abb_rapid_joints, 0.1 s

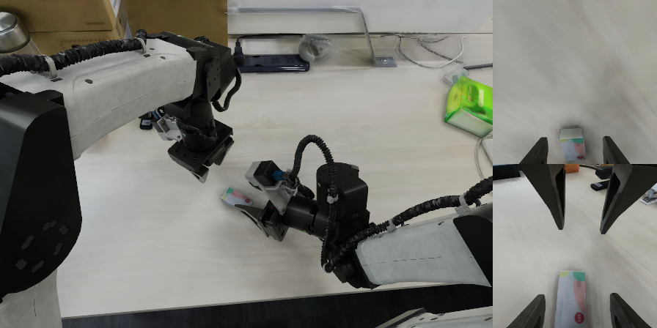R joints 16 91 12 50 -35 -20, 275 -49 47, 53 75 -40, 83 -56 5, 53. L joints -29 119 94 -66 7 -79, 332 24 57, -7 -9 -99, 77 -64 0, 46. Camera 44 1 543, 52 -9 -85, -9 -99 5
T_ROB_R: MoveAbsJ [16.5,90.7,11.8,50.1,-34.5,-20.3], vmax, fine, tool0;
T_ROB_R: g_MoveTo 53.1;
T_ROB_L: MoveAbsJ [-29.1,119.0,94.2,-66.4,6.6,-78.8], vmax, fine, tool0;
T_ROB_L: g_MoveTo 45.6;

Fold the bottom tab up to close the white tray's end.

T_ROB_R: MoveAbsJ [14.4,74.2,13.5,33.4,-36.6,-21.7], vmax, fine, tool0;
T_ROB_R: g_MoveTo 54.1;
T_ROB_L: MoveAbsJ [-25.6,117.7,99.6,-74.0,3.1,-76.4], vmax, fine, tool0;
T_ROB_L: g_MoveTo 45.9;
